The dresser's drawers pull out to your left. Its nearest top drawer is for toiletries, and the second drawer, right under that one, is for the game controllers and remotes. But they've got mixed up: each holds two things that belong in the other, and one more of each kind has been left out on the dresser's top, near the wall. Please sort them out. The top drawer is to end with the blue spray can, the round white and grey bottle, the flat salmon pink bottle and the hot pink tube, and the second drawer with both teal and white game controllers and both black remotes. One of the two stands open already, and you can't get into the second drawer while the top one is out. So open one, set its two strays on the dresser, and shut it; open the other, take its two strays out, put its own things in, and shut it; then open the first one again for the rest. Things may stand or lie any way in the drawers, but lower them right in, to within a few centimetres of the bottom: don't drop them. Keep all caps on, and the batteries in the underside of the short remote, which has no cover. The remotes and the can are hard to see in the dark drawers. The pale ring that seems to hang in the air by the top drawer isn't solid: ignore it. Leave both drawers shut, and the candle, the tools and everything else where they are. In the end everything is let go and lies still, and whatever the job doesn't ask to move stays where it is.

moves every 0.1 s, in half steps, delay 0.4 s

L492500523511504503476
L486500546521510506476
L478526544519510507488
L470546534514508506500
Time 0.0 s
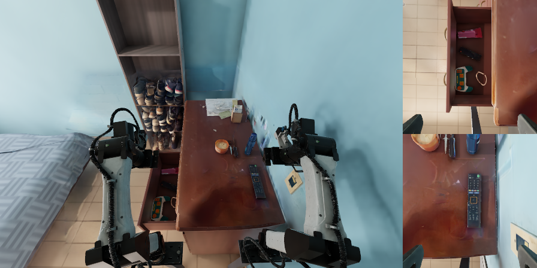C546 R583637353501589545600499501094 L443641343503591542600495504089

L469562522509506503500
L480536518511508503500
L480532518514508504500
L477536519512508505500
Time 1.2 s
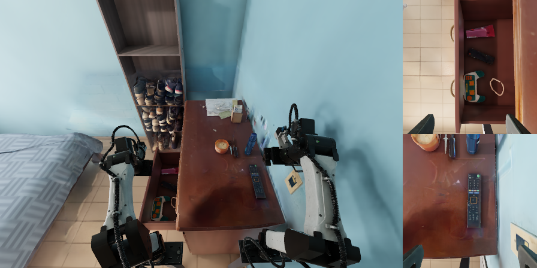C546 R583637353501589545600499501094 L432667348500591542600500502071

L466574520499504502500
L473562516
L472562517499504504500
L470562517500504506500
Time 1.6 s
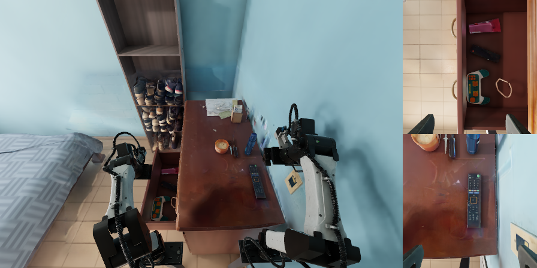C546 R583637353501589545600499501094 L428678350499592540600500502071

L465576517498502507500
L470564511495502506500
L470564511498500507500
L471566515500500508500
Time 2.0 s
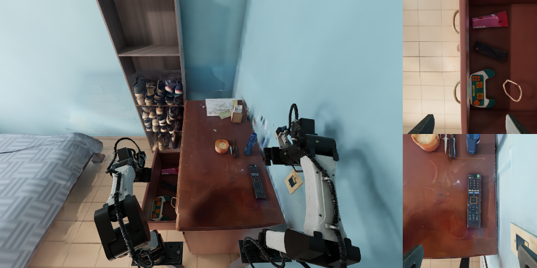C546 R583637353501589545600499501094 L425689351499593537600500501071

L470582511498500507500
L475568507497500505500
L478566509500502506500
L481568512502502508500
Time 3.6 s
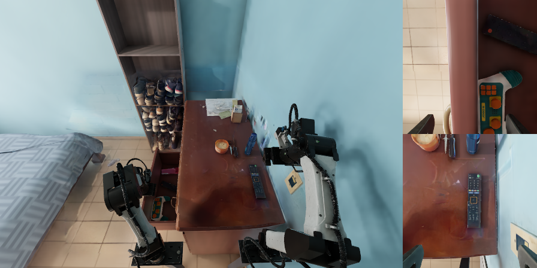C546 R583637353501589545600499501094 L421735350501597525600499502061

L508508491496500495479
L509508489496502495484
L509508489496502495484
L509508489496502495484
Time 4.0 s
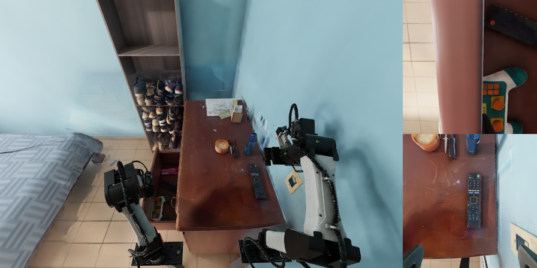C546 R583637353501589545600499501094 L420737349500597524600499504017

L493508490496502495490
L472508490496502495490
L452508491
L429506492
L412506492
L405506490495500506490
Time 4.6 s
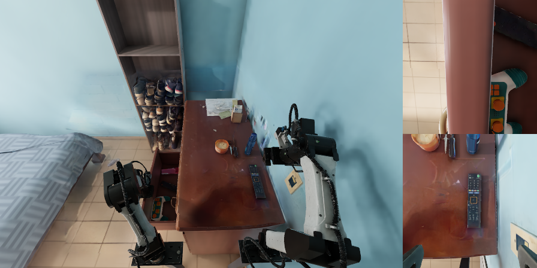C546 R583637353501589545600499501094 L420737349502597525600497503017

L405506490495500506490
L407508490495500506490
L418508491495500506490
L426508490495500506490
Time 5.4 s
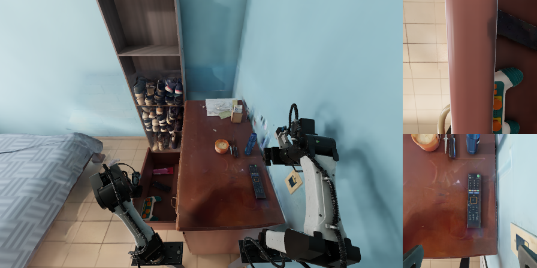C546 R583637353501589545600499501094 L403737348505597525600494502018

L514508492495498506490
L518508491495498506490
L524508491495500504490
L529508493
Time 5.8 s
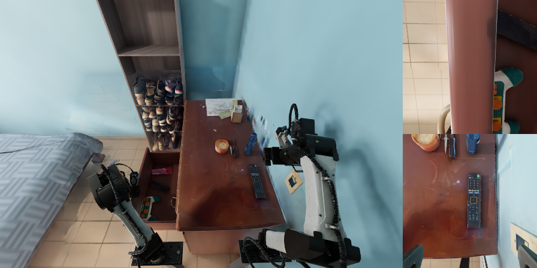C546 R583637353501589545600499501094 L402737348505597525600494503017

L533506492494502500490
L535508492494500500490
L533506492493502498540
L531506493493502498540
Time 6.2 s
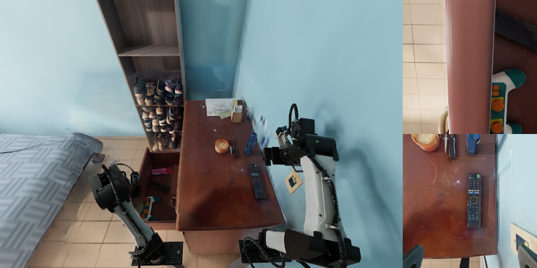C546 R583637353501589545600499501094 L402737348501596526600498504017

L526504495493500498540
L504498499496496501516
L498496499496496501509
L498496499
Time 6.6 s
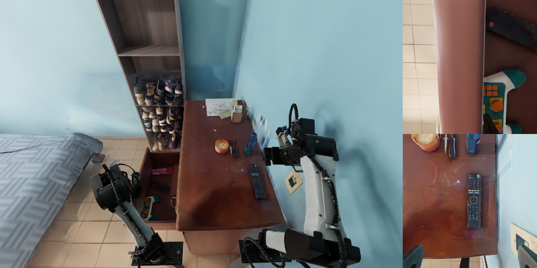C546 R583637353501589545600499501094 L406738348503597525600497501055

L498496501
L497496503
L495494506
L493494506
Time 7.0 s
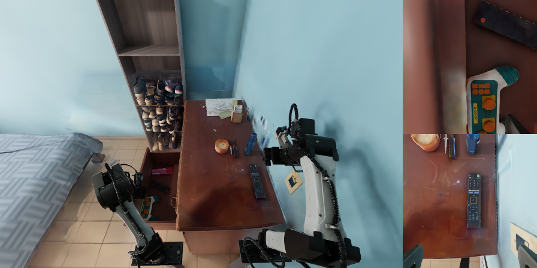C546 R583637353501589545600499501094 L407738347503597523600496502070

L493494506
L494494508
L494494508
L495494506
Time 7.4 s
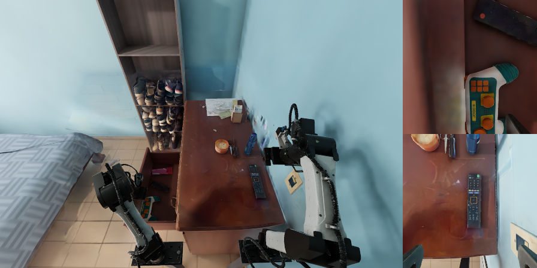C546 R583637353501589545600499501094 L407739346503598522600496503070

L497496503
hold
hold
hold
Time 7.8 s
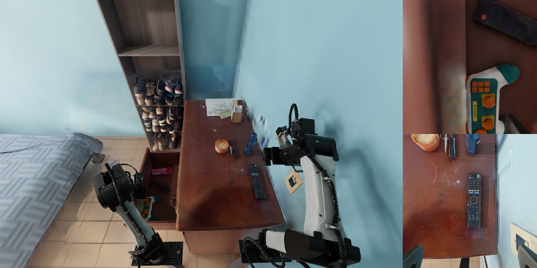C546 R583637353501589545600499501094 L407738347503597522600497503070

L507484488496502495500
L517470474489504491500
L510424472489510491500
L501382475491516492500
L491354484491528497500
L492348481485538498500
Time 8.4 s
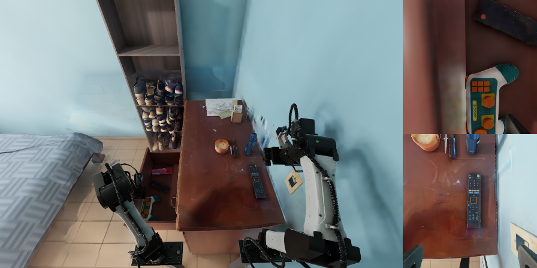C546 R583637353501589545600499501094 L408738346504598520600495503070

L520372484480546502494
L547396482476550505494
L577434484476554505500
L591458492478558504500
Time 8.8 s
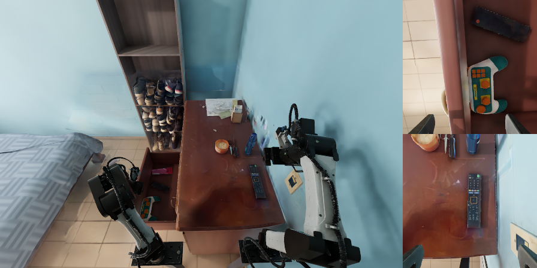C546 R583637353501589545600499501094 L405716348504598519600497493070

L583490498481558508500
L571508506484556511500
L551526518492554515500
L541542525495552518500
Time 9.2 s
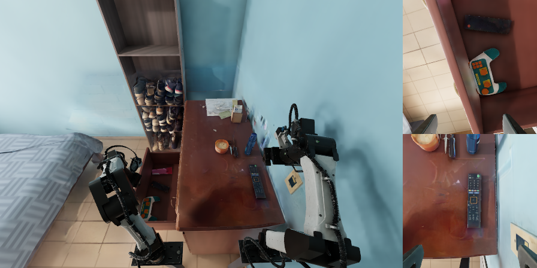C546 R583637353501589545600499501094 L412702350504599511595500468065

L531564520493552519500
L525584514489554518500
L514602506486554517500
L503608503484554517500
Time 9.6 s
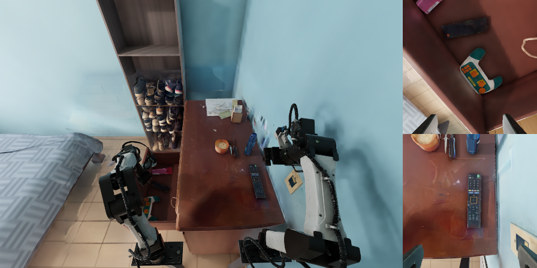C546 R583637353501589545600499501094 L423702354500600507582504443065

L490608503487554519500
L483610507489554520500
L484590503492542517500
L484590501492540515500
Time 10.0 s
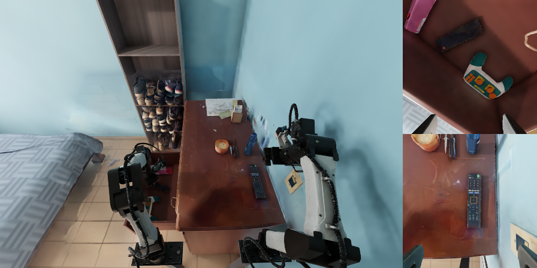C546 R583637353501589545600499501094 L427713357494600503565506424065

L483594499494538514500
L484602496492538515500
L492582488491528511500
L498568480490520507500
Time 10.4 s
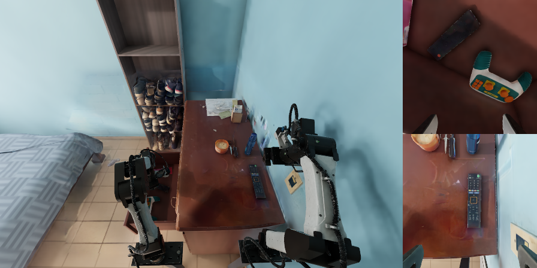C546 R583637353501589545600499501094 L425725359487599501547507412065

L503556476490514503500
L507560467485512500500
L509562460483510499500
L509558460483508499500
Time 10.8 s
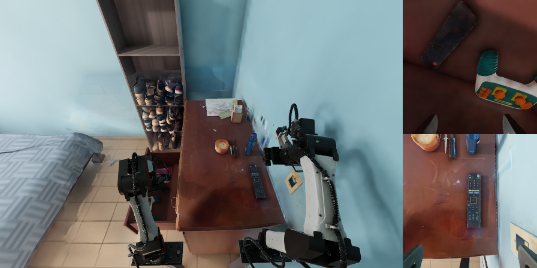C546 R583637353501589545600499501094 L424735360482598501535508407065

L510550462485508500500
L510546464487506500500
L510544462487506498500
L510544462485506498500
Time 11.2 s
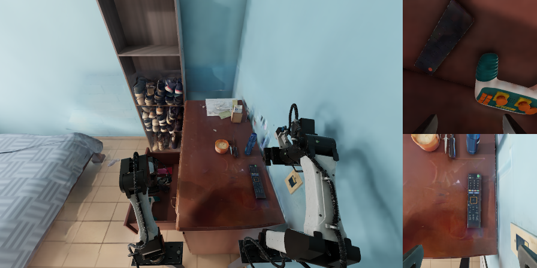C546 R583637353501589545600499501094 L424740358482598499533505406065

L510546462485506498500
L508540462487506498500
L507534467489506499500
L506528469489506499500
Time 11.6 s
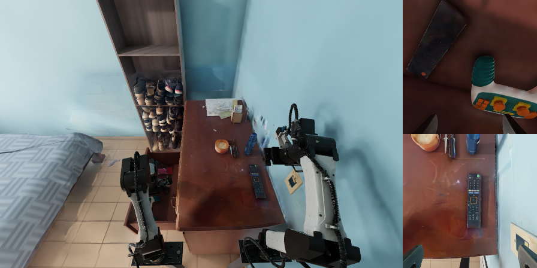C546 R583637353501589545600499501094 L424742357482598497532503405065

L506528469489504499500
L507528469489504499500
L506528469489504499500
L506524471489504499500
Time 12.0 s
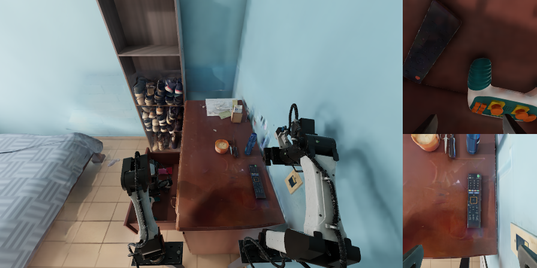C546 R583637353501589545600499501094 L425744356483598496531502405065

L503514482494504500500
L500504494
hold
hold
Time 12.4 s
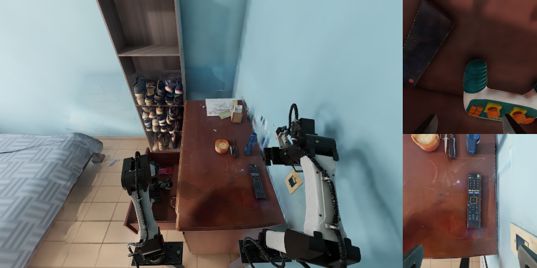C546 R583637353501589545600499501094 L425747353483598493530498405065

hold
L496506516507500502500
L492514529514500504500
L488542529514502504500
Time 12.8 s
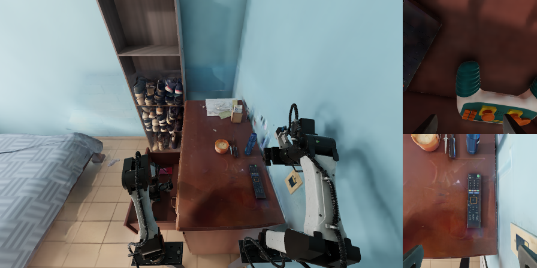C546 R583637353501589545600499501094 L425748353483598492529497404065

L487568520509504503500
L491582498500502500500
L491580490498500499500
L488548503
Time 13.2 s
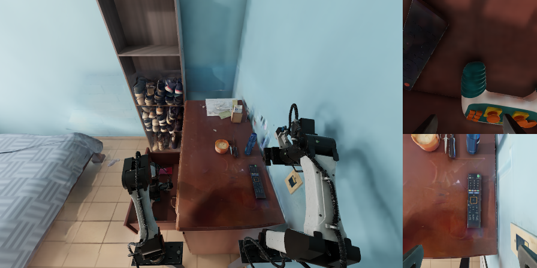C546 R583637353501589545600499501094 L424749355481598496529502404065

L487530512502496501500
L486520515502496501500
L486514515502496501460
L488508510502496499460
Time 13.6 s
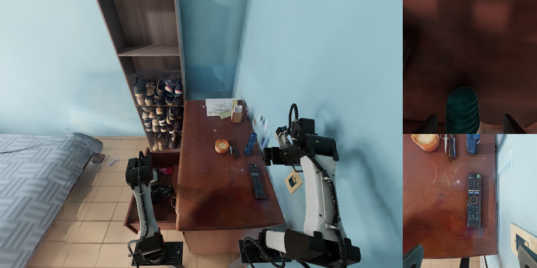C546 R583637353501589545600499501094 L426764350483598491526496404065

L490502507502496499460
L490502503500496500469
L490502503500496500469
L490502503500496500469
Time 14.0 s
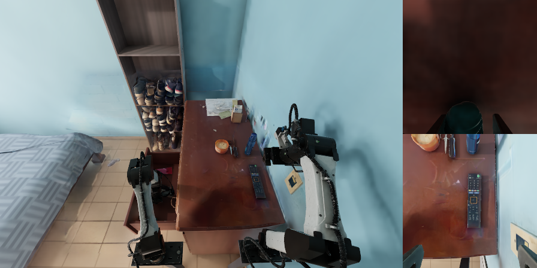C546 R583637353501589545600499501094 L425766352482598492526497404033

L497490503
L505476503
L513454502
L521432502
L520434503
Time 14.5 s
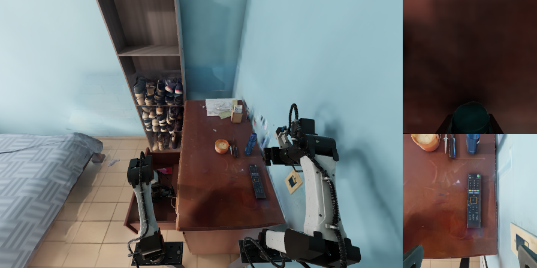C546 R583637353501589545600499501094 L425766352482598492527497404033

L516440506
L512458507
L512468499
L512468499
L511468501
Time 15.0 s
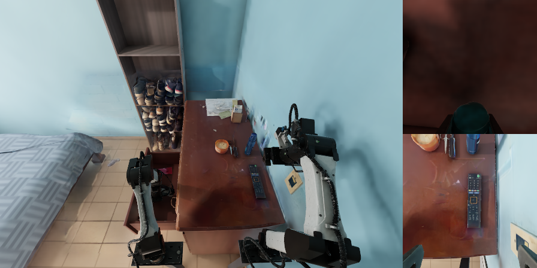C546 R583637353501589545600499501094 L426761352482598492528497404033

L509470502
L504478505
L501490502
hold
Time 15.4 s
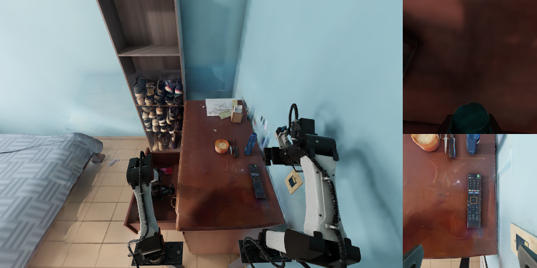C546 R583637353501589545600499501094 L427759351483598491528497404033

L501502496
hold
hold
hold
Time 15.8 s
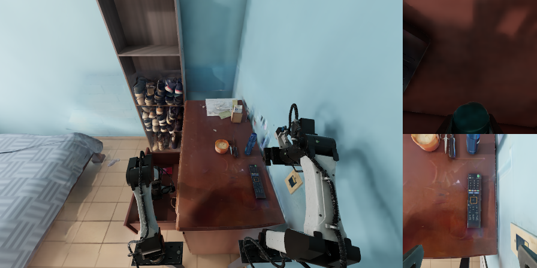C546 R583637353501589545600499501094 L428757352482598492529497404033

hold
L508488493496500493490
L518474484490500488490
L522446489491500484490
L521422500493500483490
L522402510497500482490
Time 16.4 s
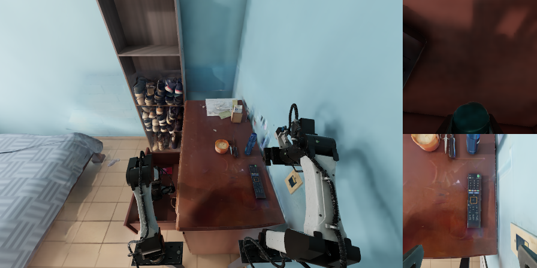C546 R583637353501589545600499501094 L428757351483598491529497404033

L523394514496500480490
L528384519495498476490
L535376519495498474490
L550370514496494472490
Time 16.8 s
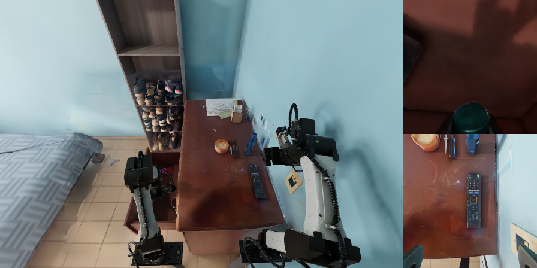C546 R583637353501589545600499501094 L431748350489599488529491405033

L564366510496490472490
L588372501495488476490
L601378497496488478490
L614390485495488489490
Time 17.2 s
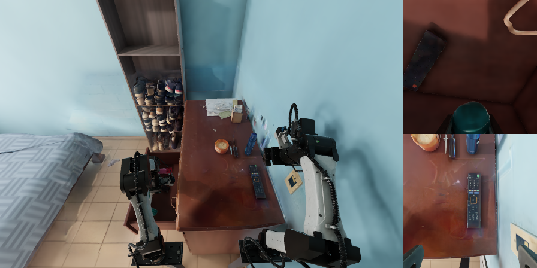C546 R583637353501589545600499501094 L434730355498599489529490405033

L618398478493486498490
L620406475494488508490
L617408478497488518490
L597422484498488521490
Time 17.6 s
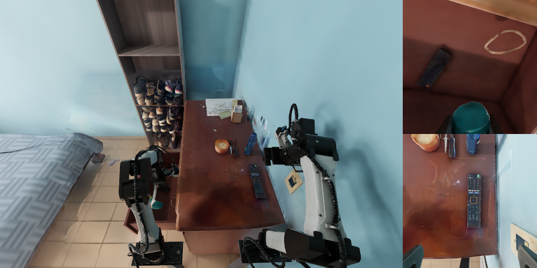C546 R583637353501589545600499501094 L447712356505599490529489405033

L578434489500486523490
L564444491500486521490
L536460494499486517490
L543470498500490515490
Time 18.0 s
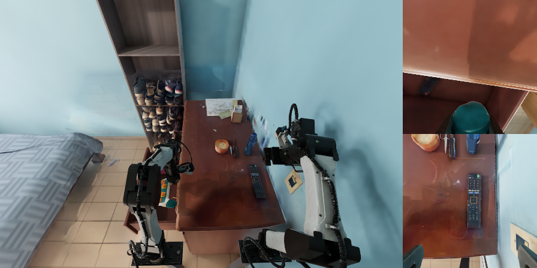C546 R583637353501589545600499501094 L471698353499599489528490405033

L554480499501492516490
L571484502501494516490
L559494503500496513490
L554514505497494511490
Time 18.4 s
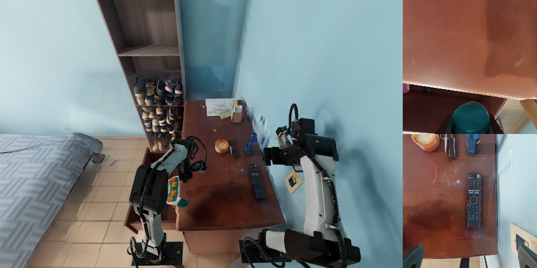C546 R583637353501589545600499501094 L479692351493599490531493405033

L554526507498496513490
L568532511500498515490
L559526510501500510490
L552536522507498502490
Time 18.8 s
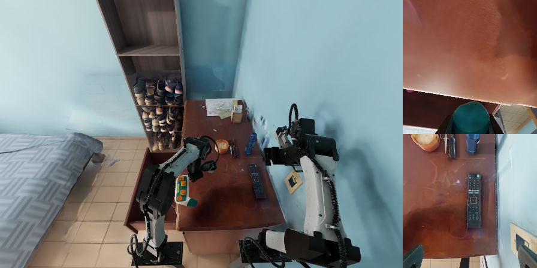C546 R583637353501589545600499501094 L491689350488599493530497405033

L544544537512498497490
L551552552517498493490
L541546548513500494490
L527550528506500498490
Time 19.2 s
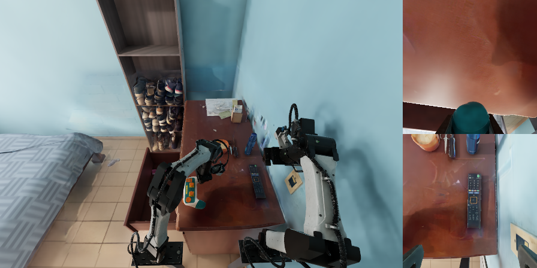C546 R583637353501589545600499501094 L501692349484598493528498404033

L510548512498500501490
L501552502495500504490
L497556497493502504490
L499554496493502504490
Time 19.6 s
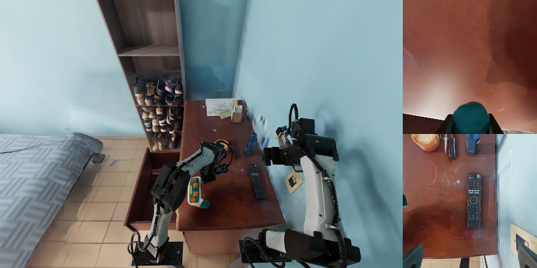C546 R583637353501589545600499501094 L505697353486599498528502404033

L500548500493502504490
L502544501495502504490
L502544499495502504490
L499544498493502504490
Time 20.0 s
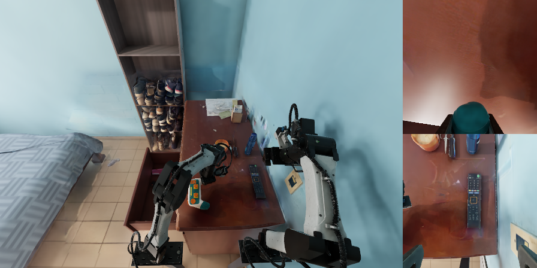C546 R583637353501589545600499501094 L504701352484599496529500404033

L501542498493502504490
L502538499495502504490
L502534501
L503530503
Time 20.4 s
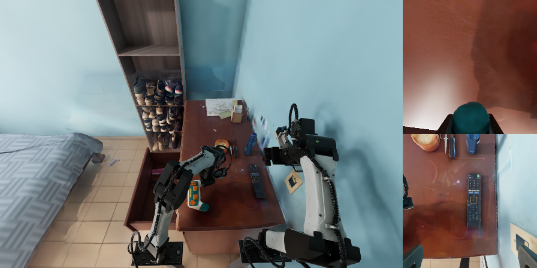C546 R583637353501589545600499501094 L503703351483598494529499404033

L505528503
L505528503
L503528503
L503524503
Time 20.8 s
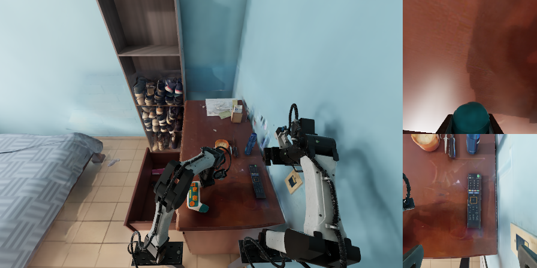C546 R583637353501589545600499501094 L503704350483598493528499404033

L503514503
L501502502
L501498502
hold
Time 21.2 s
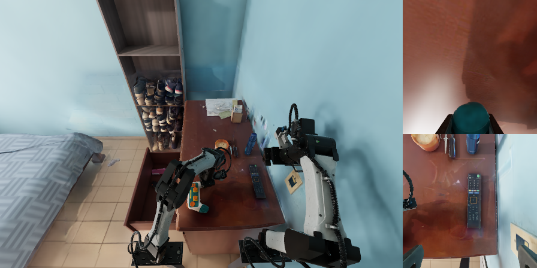C546 R583637353501589545600499501094 L504708350482598492528497404033

hold
L503504503
L504512505501500498490
L504512505501500498540
